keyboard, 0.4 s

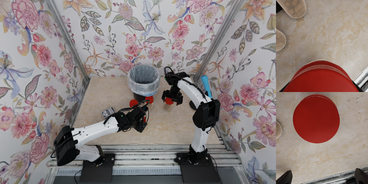R 236 700 475, 1 100 -3, 94 -2 -34, 90. L 14 727 333, 37 84 39, 74 -2 -67, 72. Camera 872, 0 77 63, 100 0 0

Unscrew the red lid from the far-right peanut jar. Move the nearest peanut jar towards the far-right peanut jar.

R> d2 f15 w50 i2 q9 j1 z5 L> d69 w24 i3 q8 l3 x20
